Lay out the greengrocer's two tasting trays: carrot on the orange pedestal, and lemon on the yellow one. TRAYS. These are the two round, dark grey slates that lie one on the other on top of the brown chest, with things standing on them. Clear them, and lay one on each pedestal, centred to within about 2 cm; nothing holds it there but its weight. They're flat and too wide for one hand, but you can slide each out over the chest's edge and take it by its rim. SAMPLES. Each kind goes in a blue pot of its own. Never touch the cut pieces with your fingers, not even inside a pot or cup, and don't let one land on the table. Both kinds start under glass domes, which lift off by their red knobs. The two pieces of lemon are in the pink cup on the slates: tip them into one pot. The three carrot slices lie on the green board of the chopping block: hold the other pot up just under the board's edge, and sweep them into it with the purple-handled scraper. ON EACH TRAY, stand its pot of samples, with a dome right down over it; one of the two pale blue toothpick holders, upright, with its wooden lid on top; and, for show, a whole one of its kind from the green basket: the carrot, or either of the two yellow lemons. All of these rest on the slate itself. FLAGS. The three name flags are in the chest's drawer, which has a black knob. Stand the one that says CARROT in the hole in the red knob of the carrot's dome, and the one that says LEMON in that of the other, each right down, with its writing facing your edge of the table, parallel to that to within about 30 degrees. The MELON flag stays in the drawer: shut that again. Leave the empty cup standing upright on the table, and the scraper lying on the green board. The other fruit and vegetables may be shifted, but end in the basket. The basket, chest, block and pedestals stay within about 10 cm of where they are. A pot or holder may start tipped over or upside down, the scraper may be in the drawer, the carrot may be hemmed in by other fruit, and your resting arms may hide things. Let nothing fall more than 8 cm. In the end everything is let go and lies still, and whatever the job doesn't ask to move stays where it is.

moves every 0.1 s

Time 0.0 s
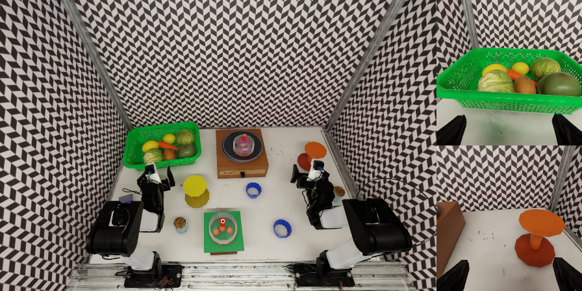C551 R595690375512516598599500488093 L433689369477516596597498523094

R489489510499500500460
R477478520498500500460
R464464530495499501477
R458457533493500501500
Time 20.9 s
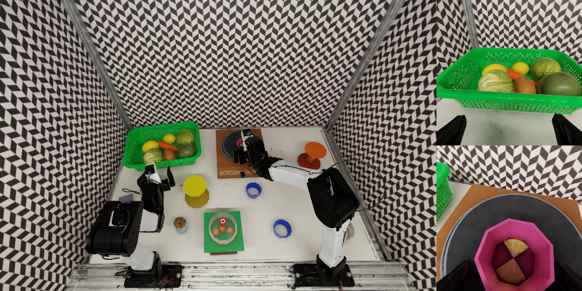C551 R527691401481553582597497524087 L433689369477516596597498523094

R497493513504500502492
R499495508503500502495
R500497506
R501497506
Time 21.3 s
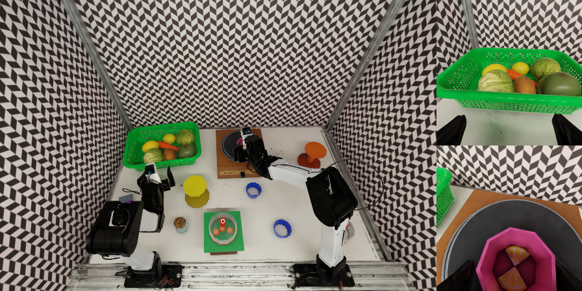C551 R526690402480552583597498524081 L433689369477516596597498523094

R501498506
R501499505502500500489
R500499503502500500489
R499499501501500500494
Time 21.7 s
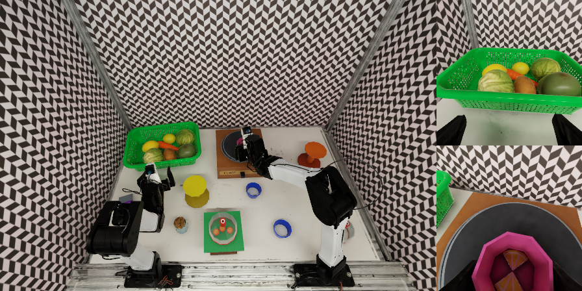C551 R526690403480550584597498524071 L433689369477516596597498523094

hold
hold
hold
R500501500500500500460
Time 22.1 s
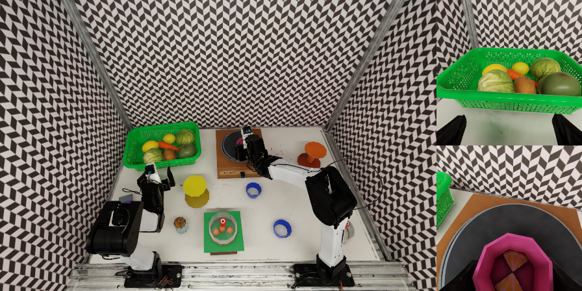C551 R526689403480550584597498524067 L433689369477516596597498523094

R500500500500500500460
R500501500500500500460
R500501500500500500460
R500501500500500500460
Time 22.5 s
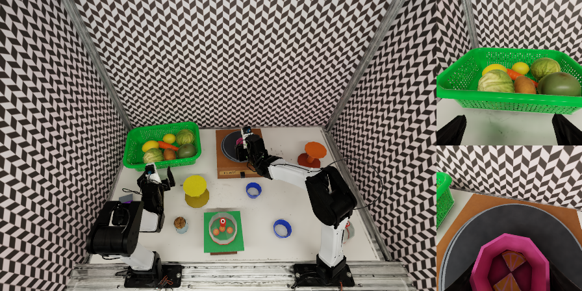C551 R526689403480550584597498524064 L433689369477516596597498523094

R500490500
R500480499
R500468499
R501460498
R503465497
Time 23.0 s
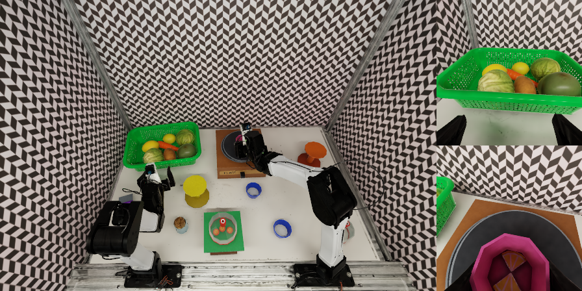C551 R525685405480551584597498524064 L433689369477516596597498523094

R504472495
R504479494
R504483494
R503482495
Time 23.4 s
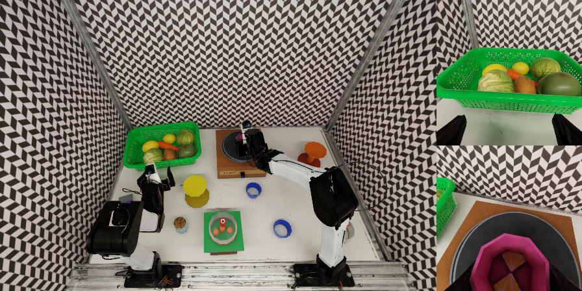C551 R526683404481552583597498524064 L433689369477516596597498523094

R503481496
R502482497
R502486499
R500494499
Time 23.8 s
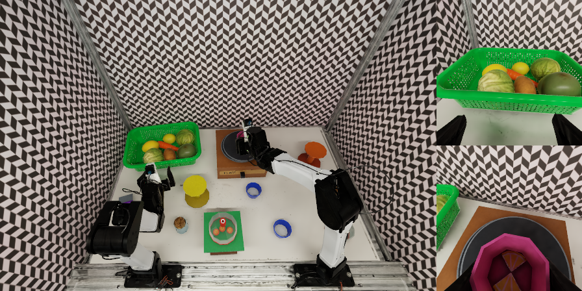C551 R526678403480550584597498524064 L433689369477516596597498523094

hold
R500503500
R501503501
R500502501
R499502500
R500502500
hold
R500502501
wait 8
R502504483
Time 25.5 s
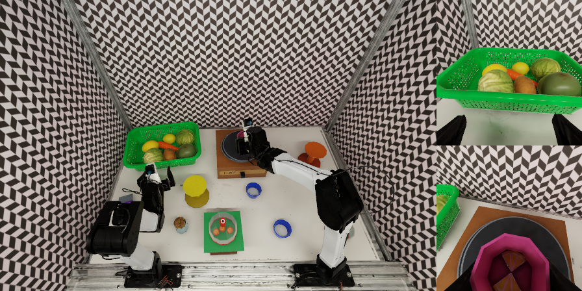C551 R526678403480550584597498524064 L433689369477516596597498523094

R505507465499501500490
R508505444499503500490
R505494433501503501490
R503482432503504503490
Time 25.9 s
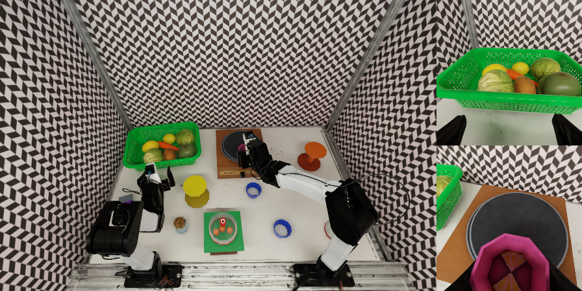C551 R527682386481553583597496525064 L433689369477516596597498523094

R506480434503506503490
R510487435502507503490
R513496433499507501490
R517505431498508499490
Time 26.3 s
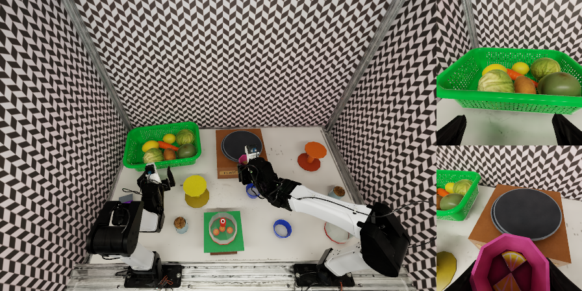C551 R526674365479548585597499525064 L433689369477516596597498523094

R519510431497508498490
R523516432497509498490
R526522434497509497490
R530529436497510497490
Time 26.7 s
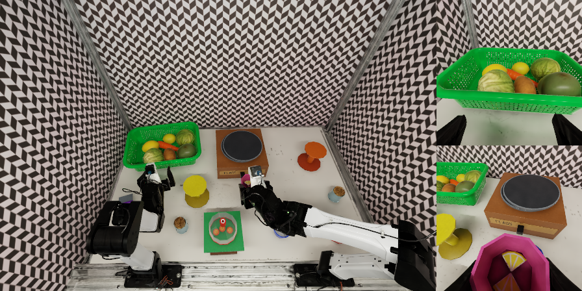C551 R527675342478549584597501525064 L433689369477516596597498523094

R532534438498510497490
R536540443499511496490
R538544448500511496490
R541548453501511496490
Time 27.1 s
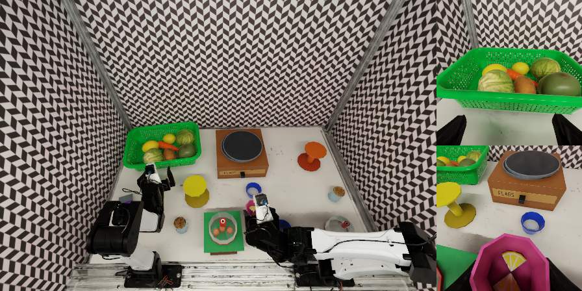C551 R531686321479552583597501524064 L433689369477516596597498523094

R542549457502511497490
R544552462503511497490
R544553465504510497490
R545551471505510498490
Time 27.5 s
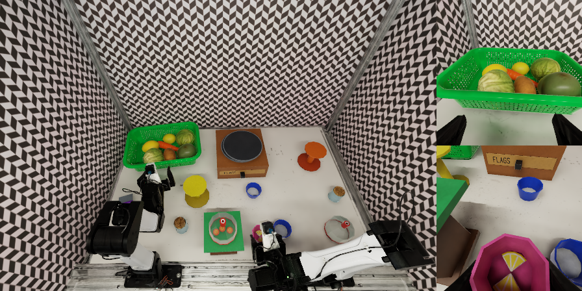C551 R538703305482555582598499522064 L433689369477516596597498523094

R543547475505509499490
R536528490506509501490
R528511501505508502490
R522499508504506501490
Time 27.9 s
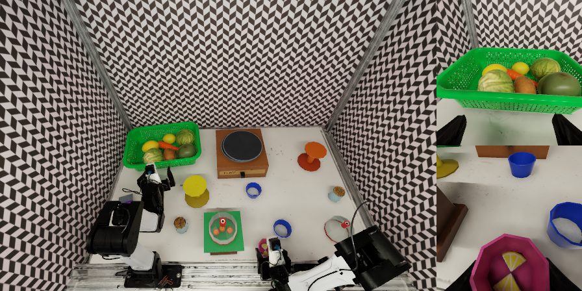C551 R543713298484554583598503517064 L433689369477516596597498523094

R520497510505504497490
R521497510505502494490
R520497510506501492490
R518497508505500492490
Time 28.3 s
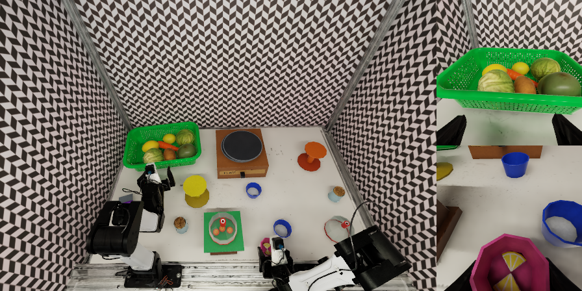C551 R545714299486553584599503514064 L433689369477516596597498523094

R512496506505500494490
R507496505504500496490
R504496503503500497490
R502498502
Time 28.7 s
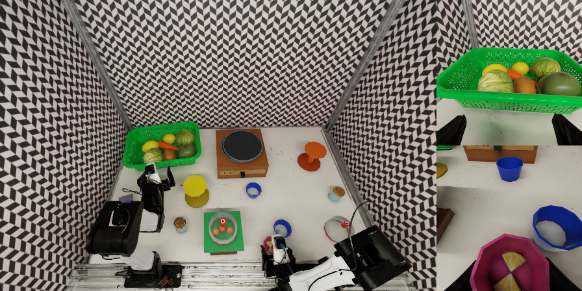C551 R548713300489551585599499514064 L433689369477516596597498523094

hold
hold
hold
hold
R500498501495500504490
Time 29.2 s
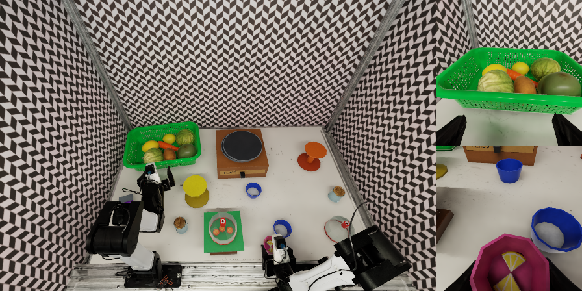C551 R548712301489550586599498514064 L433690369477516596597498523094

R500496502490501508490
R501493503485502513490
R499494502481503515490
R499497500479502514490
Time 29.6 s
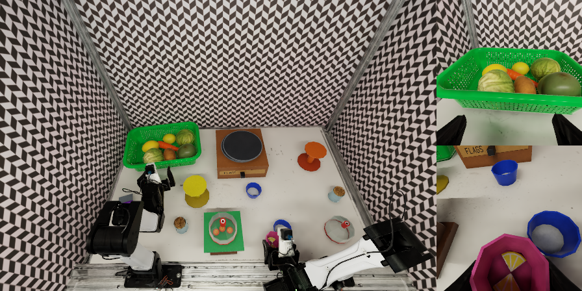C551 R550708304484558580599515508064 L433690369477516596597498523094

R498498498477500514490
R497499497477499514490
R496498496476498514490
R494499495477497514490
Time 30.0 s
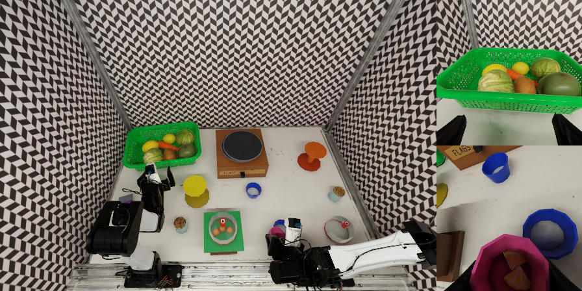C551 R552705306478569569594533497064 L433690369477516596597498523094

R493499494477496515490
R492499494477495517490
R492499494478494518490
R490497494478493520490
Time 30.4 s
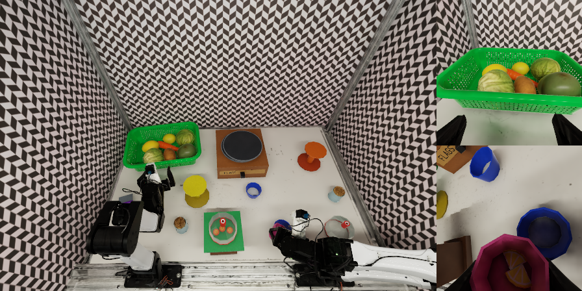C551 R555704309470577557587546483064 L433690369477516596597498523094

R487496493479491521490
R485494493480490522490
R483492492481489523490
R480489492482488526490
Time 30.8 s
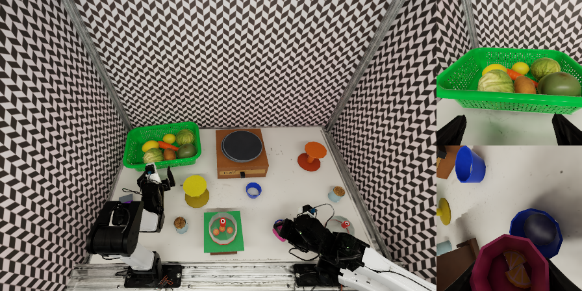C551 R559705311462581544577554466064 L433690369477516596597498523094

R479487492483487528490
R477485493486487530490
R477484494487487530490
R477483495489487531490
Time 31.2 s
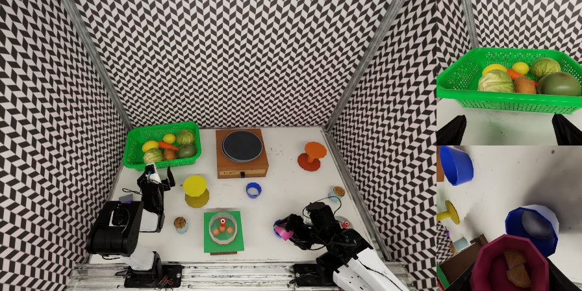C551 R560706312448580530563560450064 L433690369477516596597498523094

R478482497491489531490
R480480499493490531490
R481479500496491530490
R484479502498492529490
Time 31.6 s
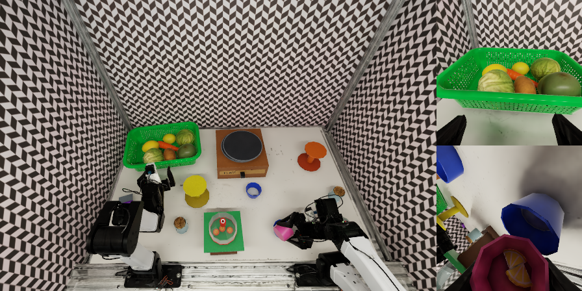C551 R559706311433572518549561438064 L433690369477516596597498523094

R486479503500493528490
R487480504500494527490
R488480505501495526490
R490480507502496525490
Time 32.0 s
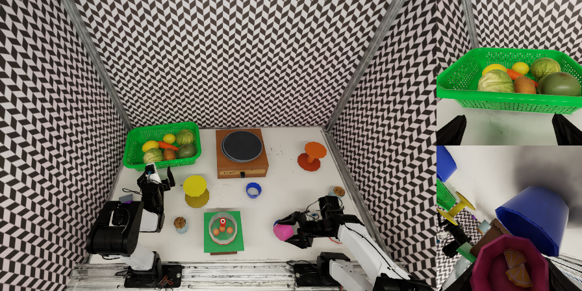C551 R559707311421561510537560429064 L433690369477516596597498523094

R492479508503498525490
R494479510503499525490
R495478512504500525490
R496477514505501525490
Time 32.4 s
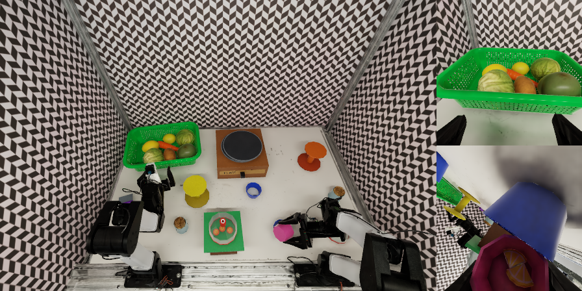C551 R559707310413548505526556421064 L433690369477516596597498523094

R498478515505502524490
R497478514508503519490
R497479514510503514490
R496480513512503511490
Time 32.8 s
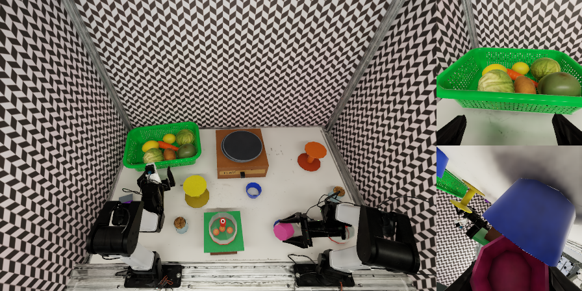C551 R559706311408539503521556420064 L433690369477516596597498523094

R497482513510503509490
R497483513509504509490
R498484513508504509490
R498485512507504508490
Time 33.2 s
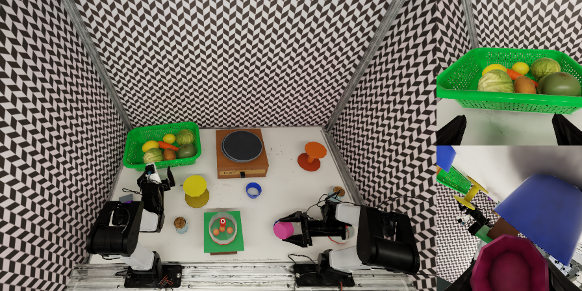C551 R558704312407535505518560422064 L433690369477516596597498523094

R498488510505503506490
R498491506503503505490
R499495504502502503490
R500497502
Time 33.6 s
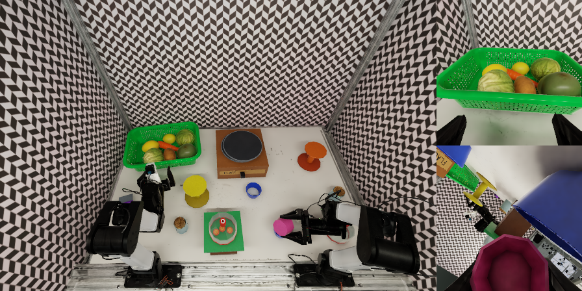C551 R558701314405531509513564424064 L433690369477516596597498523094

hold
hold
hold
hold
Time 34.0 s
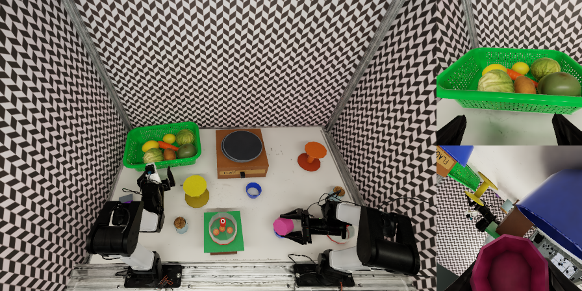C551 R558701314405530509513564424064 L433690369477516596597498523094

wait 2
R498500498503498494490
R496499496507497489490
R495499495511497483490
R495503493510497480490
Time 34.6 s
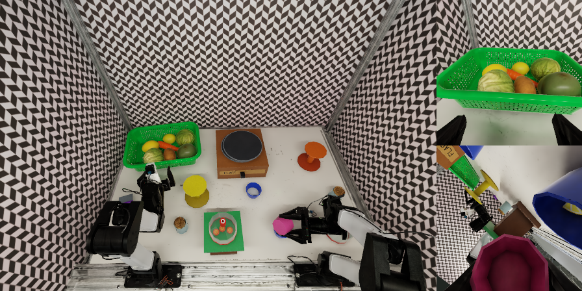C551 R557697314408538512522573435064 L433690369477516596597498523094

R496506494508498478490
R497507496507499477490
R498508497508500476490
R499508499510502476490
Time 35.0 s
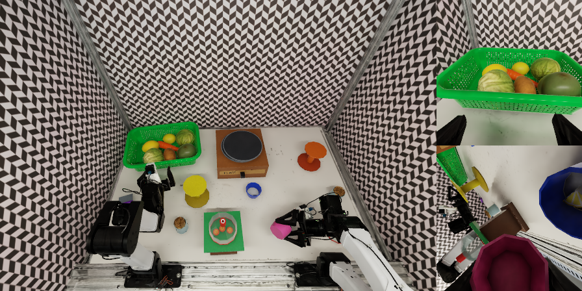C551 R553696309416554512540575447064 L433690369477516596597498523094

R501508502512503476490
R502506506514504476490
R504505509516505475490
R504502512519505475490
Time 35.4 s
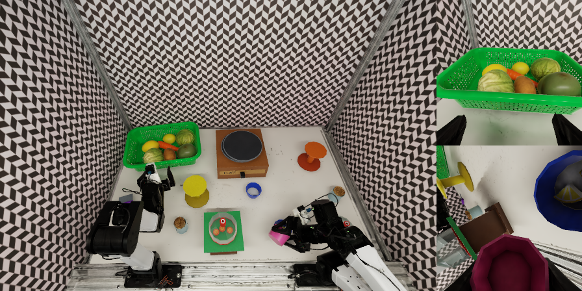C551 R552699304429569514560570461064 L433690369477516596597498523094

R505488518524504477490
R507475523527503480490
R511464530530499485490
R514460532532494488490
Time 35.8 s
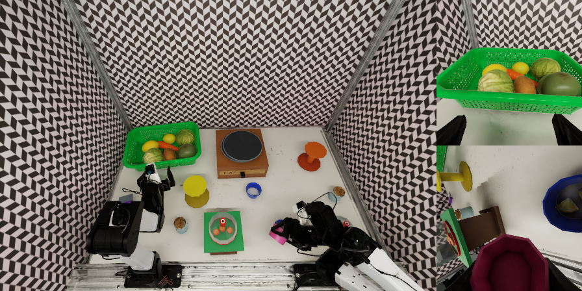C551 R552692305439575526573566480064 L433690369477516596597498523094

R516464533533489490490
R516469532533483489490
R514475531531479489490
R511478530531476490490
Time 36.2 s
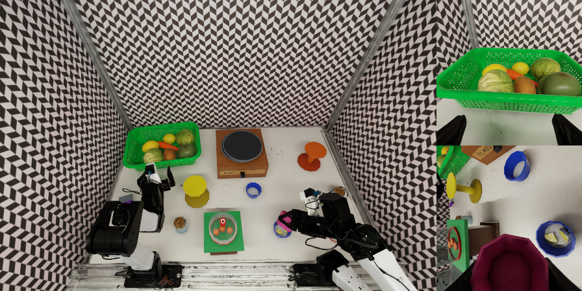C551 R559685315444573539580560503064 L433690369477516596597498523094

R508482531531473491490
R508484532532472491490
R508489537534471491490
R509492541537471492490
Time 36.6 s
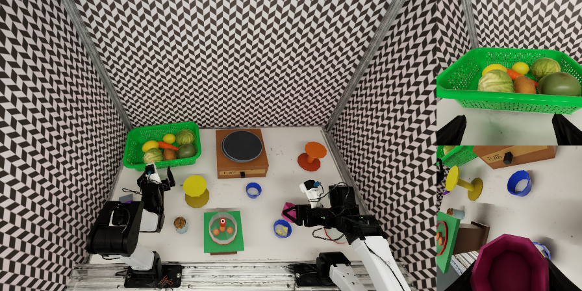C551 R563685322441569541581551530064 L433690369477516596597498523094

R510500547540470491490
R512508549541469491490
R511518547538471491490
R510523543537473491490
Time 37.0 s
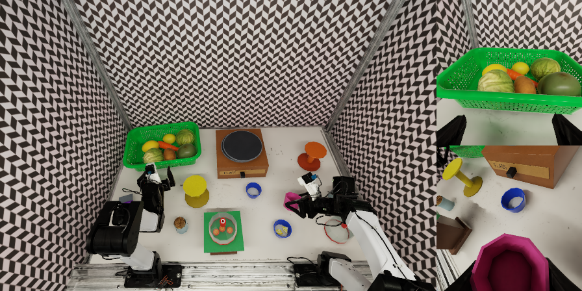C551 R568692334434562542572536559064 L433690369477516596597498523094

R508521538535477491490
R507519535533480492490
R506518531529483493490
R506518528525486494490
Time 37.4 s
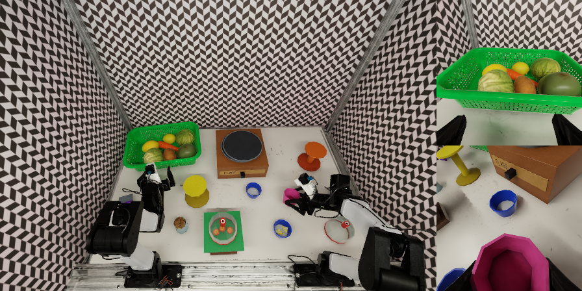C551 R570700342430557543561517577064 L433690369477516596597498523094

R505515522521489496490
R504513518517491497490
R502511513514493497490
R501510511511494498490
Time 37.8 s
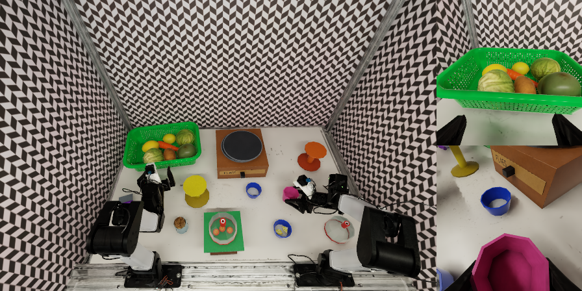C551 R571705346428553544555505583064 L433690369477516596597498523094

R500509509509496499490
R500510507507497499490
R500510505506498499490
R500510504505498500490
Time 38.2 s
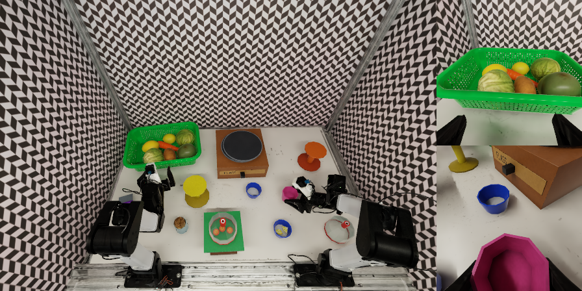C551 R572708347427552544553501585064 L433690369477516596597498523094

R500511504504499500490
R500511504503499500490
R500510503
R500510503
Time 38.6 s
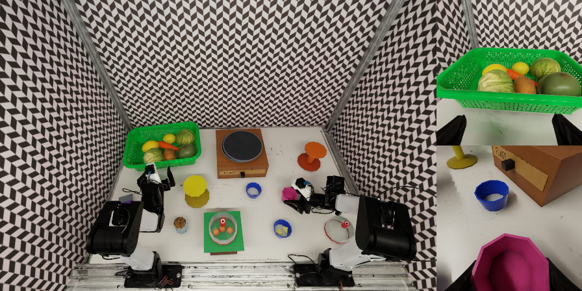C551 R572711347427552545552500585064 L433690369477516596597498523094

R500511502
R499512501
R499512502
R499512502
